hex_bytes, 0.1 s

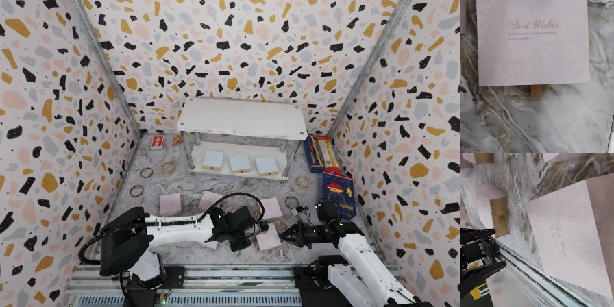R 213 775 241, -80 59 11, 57 81 -15, 2. L 74 795 240, 44 89 10, 22 0 -98, 43. Camera 870, 1 77 64, 100 -2 0

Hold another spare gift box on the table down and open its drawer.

800800800800800800F828027FA7FD800800800896
